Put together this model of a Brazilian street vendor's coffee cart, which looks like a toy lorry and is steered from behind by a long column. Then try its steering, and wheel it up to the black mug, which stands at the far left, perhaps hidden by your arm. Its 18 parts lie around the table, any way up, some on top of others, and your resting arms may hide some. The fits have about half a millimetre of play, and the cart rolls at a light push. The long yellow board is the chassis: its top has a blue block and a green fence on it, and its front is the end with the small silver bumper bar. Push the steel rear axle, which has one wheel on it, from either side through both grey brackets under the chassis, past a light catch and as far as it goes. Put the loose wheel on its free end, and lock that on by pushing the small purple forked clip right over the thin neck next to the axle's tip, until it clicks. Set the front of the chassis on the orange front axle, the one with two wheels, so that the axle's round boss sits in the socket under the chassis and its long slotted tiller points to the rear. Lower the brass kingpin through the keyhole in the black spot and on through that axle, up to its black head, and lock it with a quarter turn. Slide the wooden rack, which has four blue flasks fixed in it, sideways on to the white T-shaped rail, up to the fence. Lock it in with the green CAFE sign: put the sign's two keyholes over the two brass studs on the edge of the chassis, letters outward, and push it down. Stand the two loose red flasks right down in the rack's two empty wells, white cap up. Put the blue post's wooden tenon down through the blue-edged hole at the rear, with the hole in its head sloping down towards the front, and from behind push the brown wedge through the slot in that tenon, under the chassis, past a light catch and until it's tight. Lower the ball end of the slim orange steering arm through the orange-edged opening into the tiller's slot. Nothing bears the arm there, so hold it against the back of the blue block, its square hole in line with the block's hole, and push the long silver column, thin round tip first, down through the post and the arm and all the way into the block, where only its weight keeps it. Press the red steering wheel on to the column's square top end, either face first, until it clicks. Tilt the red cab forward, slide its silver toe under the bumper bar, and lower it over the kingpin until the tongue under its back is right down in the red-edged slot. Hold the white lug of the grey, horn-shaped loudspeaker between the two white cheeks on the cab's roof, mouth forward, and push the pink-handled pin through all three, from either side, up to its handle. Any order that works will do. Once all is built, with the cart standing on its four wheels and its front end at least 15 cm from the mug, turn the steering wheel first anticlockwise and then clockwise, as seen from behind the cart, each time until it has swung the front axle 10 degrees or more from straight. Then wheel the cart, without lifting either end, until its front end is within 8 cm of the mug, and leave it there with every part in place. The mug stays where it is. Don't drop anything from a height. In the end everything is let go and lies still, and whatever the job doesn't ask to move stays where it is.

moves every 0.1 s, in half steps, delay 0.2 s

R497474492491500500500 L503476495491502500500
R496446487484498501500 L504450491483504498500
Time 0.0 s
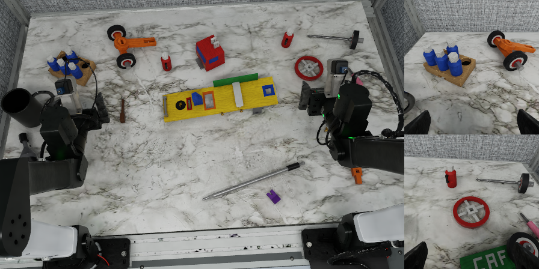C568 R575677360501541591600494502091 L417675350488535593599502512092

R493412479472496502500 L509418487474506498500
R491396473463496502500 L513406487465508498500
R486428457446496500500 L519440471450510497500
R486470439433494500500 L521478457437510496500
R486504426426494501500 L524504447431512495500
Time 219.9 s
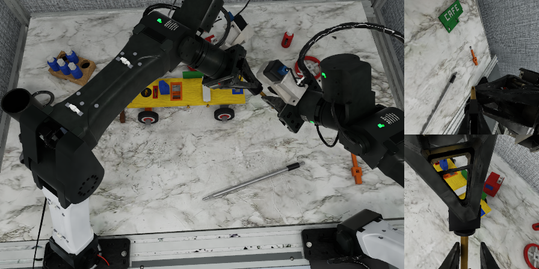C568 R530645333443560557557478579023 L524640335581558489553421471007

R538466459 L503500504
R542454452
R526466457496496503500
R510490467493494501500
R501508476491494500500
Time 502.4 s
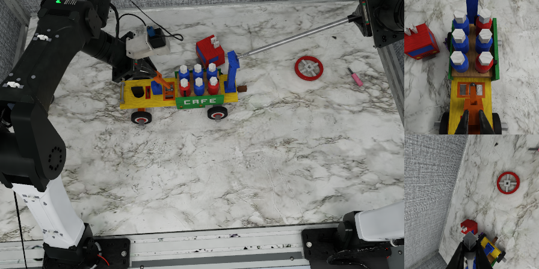C568 R573621363487576564535564432014 L468656354563577506509500400012

hold
hold
hold
hold
hold
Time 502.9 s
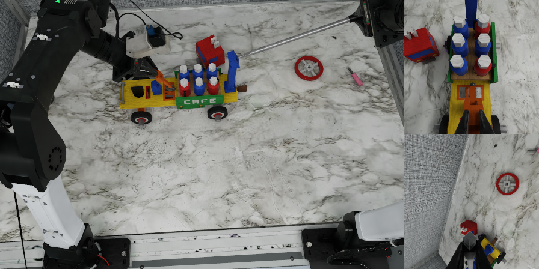C568 R574621363488576564535564432014 L469655354564576506509501400011

hold
hold
hold
hold
L492498503
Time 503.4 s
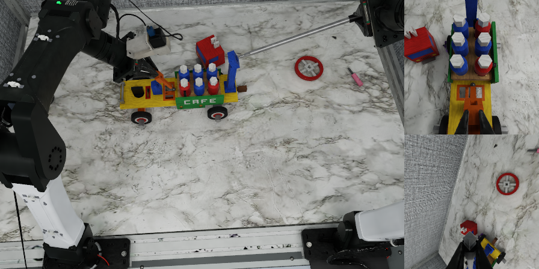C568 R574621363488576564535564432014 L469656354564576506509500400011

L486498506500502500490
L483500507
L478500509
L479504512
L479508512497504501490
L483510512
L488514510
L493514505
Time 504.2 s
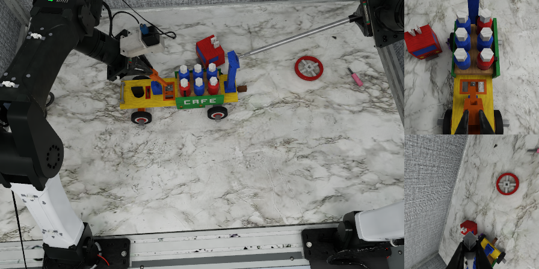C568 R574621363488576564535564432014 L465655356564576507508502400011

L496512504
L496512504
L496512504
L495512506
L495510506
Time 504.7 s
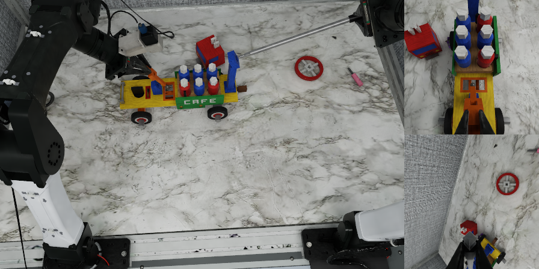C568 R574621363488576564535564432014 L465655356564577506507502400011

L496506503
hold
hold
hold
hold
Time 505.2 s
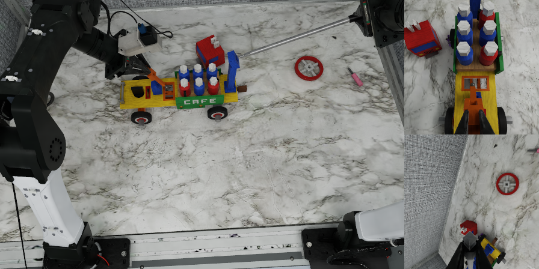C568 R574621363488576564535564432014 L464657356564577505507500400011

hold
L504504500
L507510499
L510516498
L512522495
L513524496
L513522497
L514514498
L514514498
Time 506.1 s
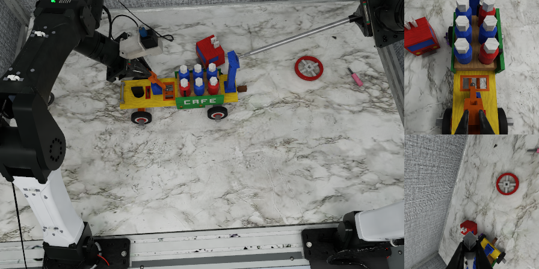C568 R574621363488576564535564432014 L464660356564577504507500400011

L514516498
L513514497
L511510496
L508506497
L507506495
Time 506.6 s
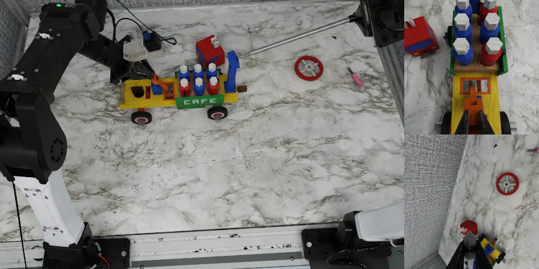C568 R574621363488576564535564432014 L465662357564576505507501400011

L507506495
L507504495
L504498497
hold
L498494499
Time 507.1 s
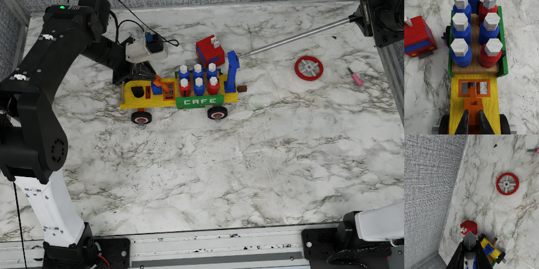C568 R574621363488576564535564432014 L467663356564576504507499400011

L498494499
L498494499
L498494499
L497494501
L497496501
hold
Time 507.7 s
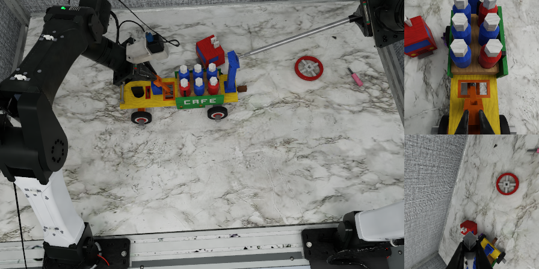C568 R574621363488576564535564432014 L467663356564576504507500400011

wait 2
L502504501
L504506502
L505510503
L506514501
L508518502
L508518502
L507518499
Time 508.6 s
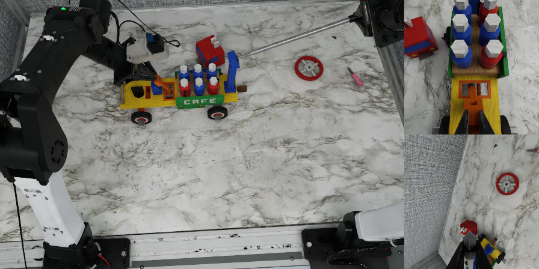C568 R574621363488576564535564432014 L467664356564576504507500400011

L504518496
L504514497
L502506501
hold
hold
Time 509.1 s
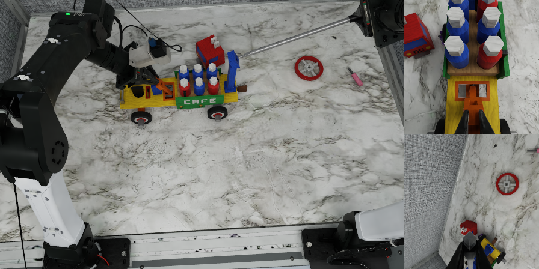C568 R574621363488576564535564432014 L468666356564576504507500400011

hold
R503506499
R507510499499502502490
R505510498
hold
R499496502
R499494502
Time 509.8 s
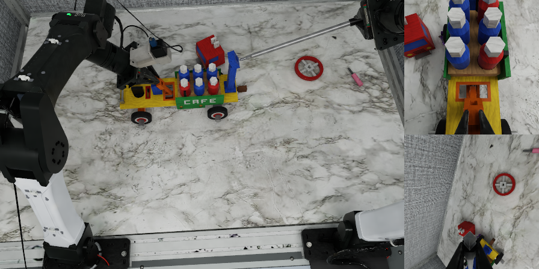C568 R575623363489577563535562430014 L468666356564577505507500400011

R499494502
R499492502
R497490501
R498492499
R498494499
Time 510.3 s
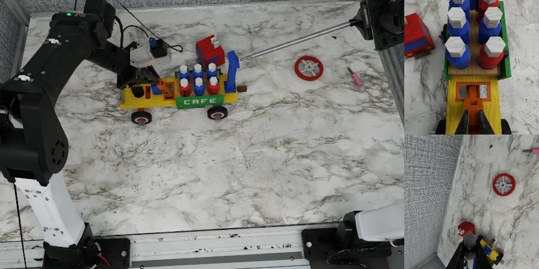C568 R575623363489576563535563430014 L468666356564577505507500400011

hold
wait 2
R496502500
R492502498
R489502499
R489504499
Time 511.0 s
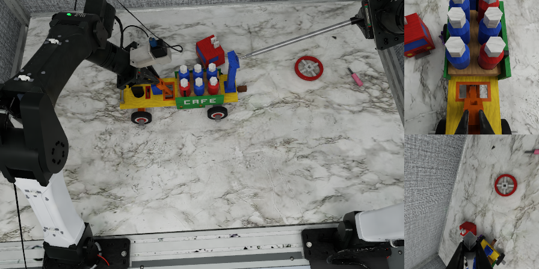C568 R575622363489576564534564431014 L468666356564577505507500400011

R489504499
R492502498
R496500498
hold
hold
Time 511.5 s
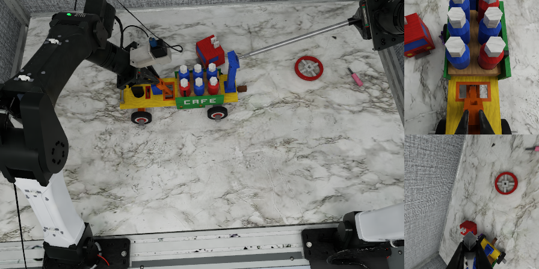C568 R574623363488576564534564431014 L468666356564577505507500400011

hold
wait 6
R500504500
R497506501
R497504501
hold
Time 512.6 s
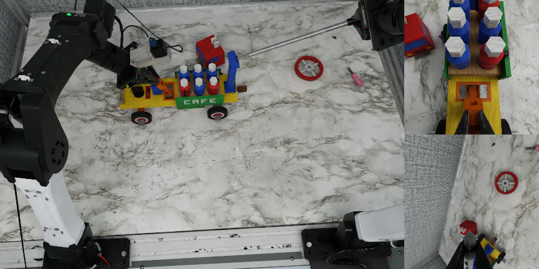C568 R573623362488576564534564431014 L468666356564577505507500400011

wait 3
R497502501
R494502499
R492504498
R492504498
R494502499
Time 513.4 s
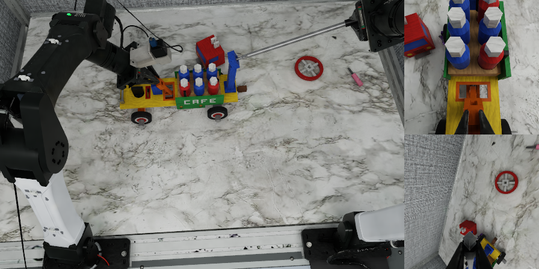C568 R572624362488576564534564431014 L468666356564577505507500400011

R493502501
R493504501
R493504501
R496504500
hold
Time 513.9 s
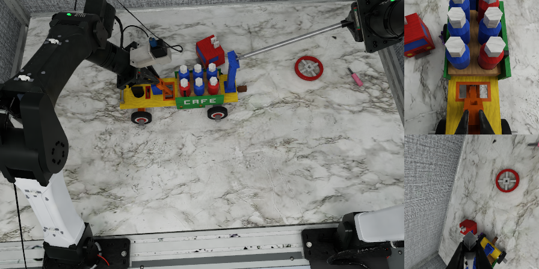C568 R571624362488576564534564431014 L468666356564577505507500400011

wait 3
R496502498
R491504500
R487506498
R487506500
R487506498
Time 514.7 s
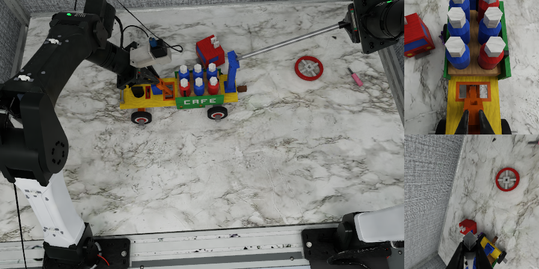C568 R569625362488576564534564431014 L468666356564577505507500400011

R487504498
R487506498
R487504498
R487506500
R487506500
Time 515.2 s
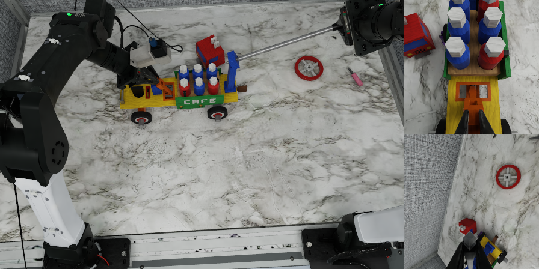C568 R567626362488576564534564431014 L468666356564577505507500400011

R487506498
R487506498
R492504498
R496502498
hold
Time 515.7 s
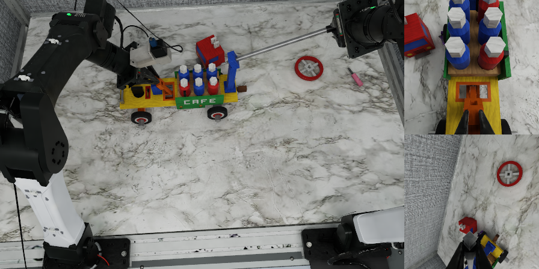C568 R564627362488576564534564431014 L468666356564577505507500400011

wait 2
R487506498
R477512497
R465516498
R465518498
R465518498
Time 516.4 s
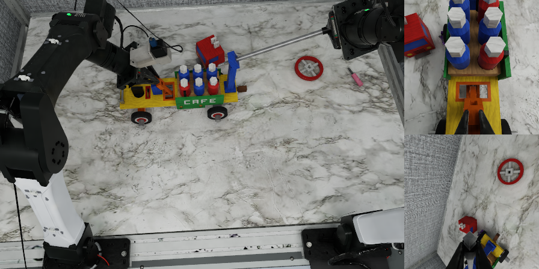C568 R561629362488576564534564431014 L468666356564577505507500400011

R465518498
R465518498
R466520496
R465522498
R465524498
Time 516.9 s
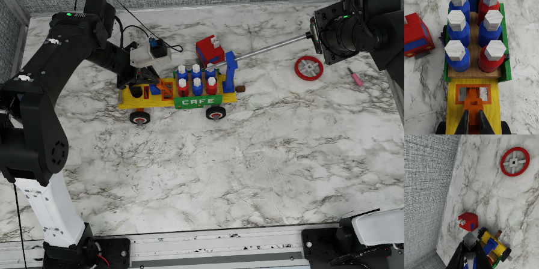C568 R555631361488575565535564432014 L468666356564577505507500400011

R464524500
R462526501
R460526500
R456530503
R455532505494498504490
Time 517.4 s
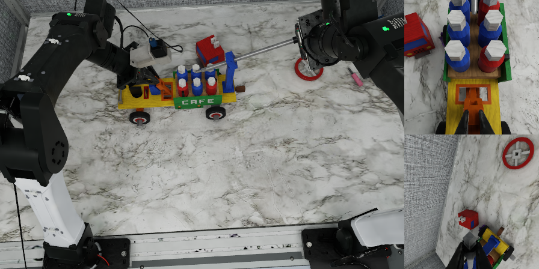C568 R548634360490575566535565432014 L468666356564577505507500400011

R453536505494498504490
R451536505494498504490
R449536504496498504490
R451534505
R451534505
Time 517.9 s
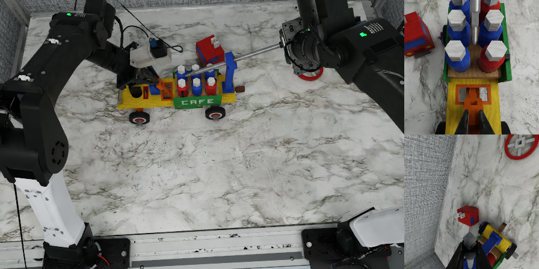C568 R542637360490575565535564432014 L468666356564577504507500400011

R462528505
R464526505
R466526505
R464526505
R469524505
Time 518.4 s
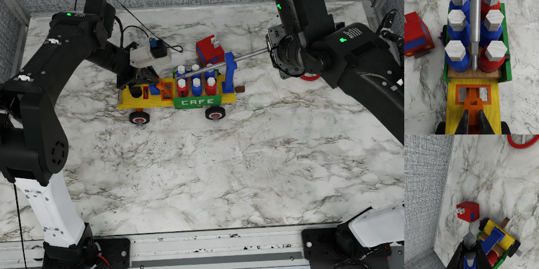C568 R536640359489575566534565432014 L468666356564577504507500400011

R470524505
R470522505
R469524505
R466526505
R470522505
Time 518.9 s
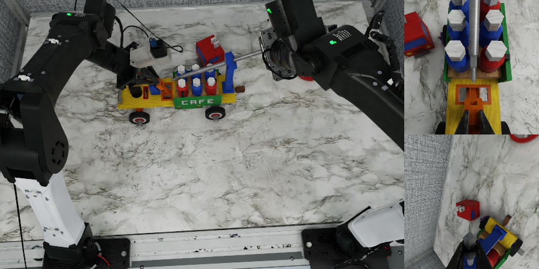C568 R533641359489575565534565432014 L468666356564577504507500400011

R477520506
R482518505
R484516505
R484516505
R487514504
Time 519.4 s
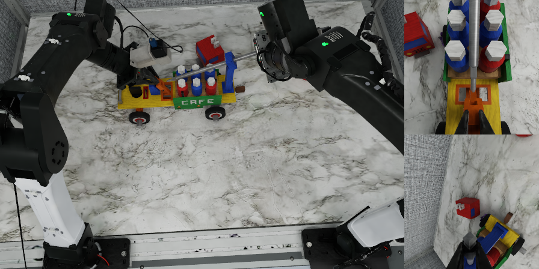C568 R530642359489575565533565431014 L468666356564577504507500400011

R494510504
R502504501
R504500500
R504500500
R504500500
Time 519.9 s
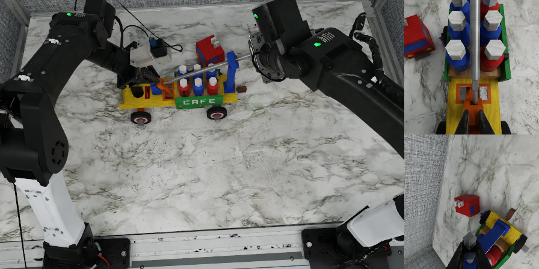C568 R528644359487576564534564431014 L468666356565576505507500400011

R504500500
R504500500
hold
hold
hold
hold
R500498500498500499509
R500498500
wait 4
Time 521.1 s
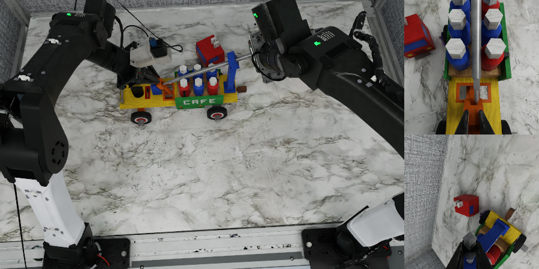C568 R528644359488576564534563431014 L468666356564577505507500400011

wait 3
L500498496498502499490
L499496493
L499496493
L500496496
R497502501 L500496496
R494502499 L501494498
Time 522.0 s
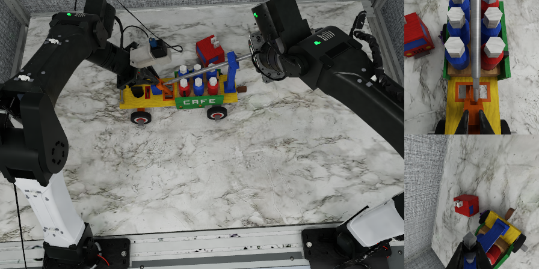C568 R528644359488576563534563431014 L468666355564577504507500400011

R491504500 L501496498
R491506500 L501496498
R491506500 L501496498
R487506500 L501496498
R487508500
R487508500
R487506500
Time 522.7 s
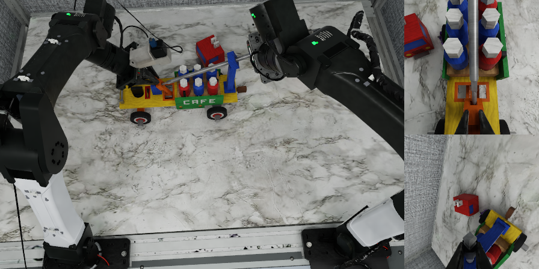C568 R527645359487577563534563430014 L468666355564577504507500400011

R487506500
R491506500
R496502500
hold
hold
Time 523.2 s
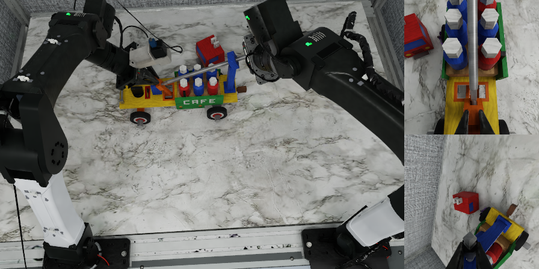C568 R525646359487577563534563430014 L468666355564577504506500400011

L501500503
hold
L502502505
L502502505
R499504502 L502500505
R495504502 L500500504
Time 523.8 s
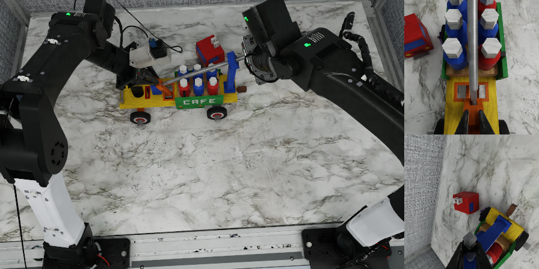C568 R525646359487576563534563430014 L468666355564577504506500400011

R493506501 L502500505
R493506501 L501500507
R494506499 L503502508
R496506500 L503504508
R494506499 L504504506
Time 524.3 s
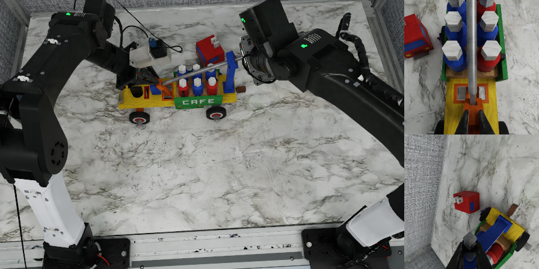C568 R524646359488576564534564431014 L468666355564577504506500400011

R491508500 L502504505
R489508499 L501504503
R487510500
R485510499 L501502503
R483510498
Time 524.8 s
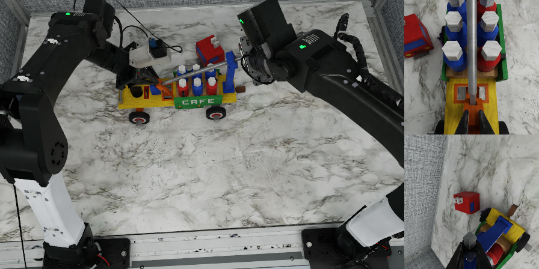C568 R523646359489576564534564431014 L468666355564577504507500400011

R483512498 L502502505
R481512497 L504502506
R479514496 L504502506
R479514496 L506504505
R478516496496496503500 L507504504
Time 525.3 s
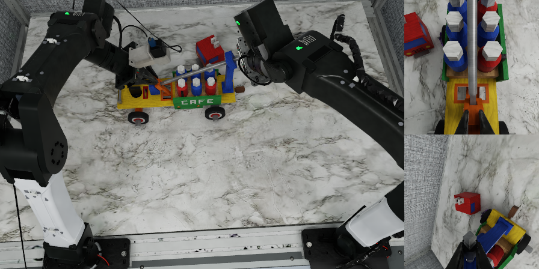C568 R523646359490575565534564431014 L467666355563577504507499400011

R475516496496496504500 L507506504
R473518496496496504500 L506504501
R471518495495496506500 L506502501
R473518496495494506500 L506502501
R476518495493494505500 L506500501
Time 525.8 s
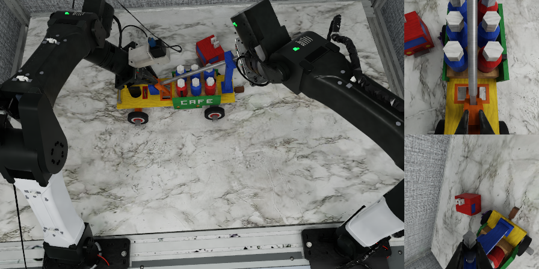C568 R522646360492574566534565432014 L467666355563577504507500400011

R476518495493494505500 L508502502
R476518495493494505500 L508502502
R476518495493494505500 L508502502
R480516495493496505500 L508502502
R487514494493496505500 L508502502
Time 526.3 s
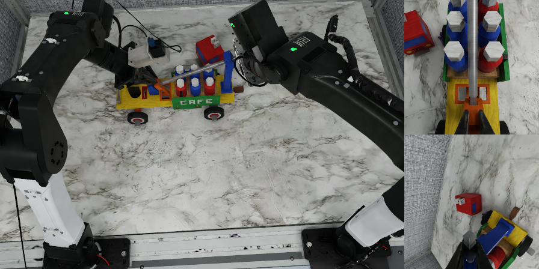C568 R521647360491574566535565432014 L467666355563578504507500400011

R497508496 L508502502
R498508495 L508500502
R498508495 L508500502
R498508495 L508500502
R498508495 L506500501
R498508495 L506500501
R498508495 L506498501
R496508494 L506500501
R496508494 L506498501
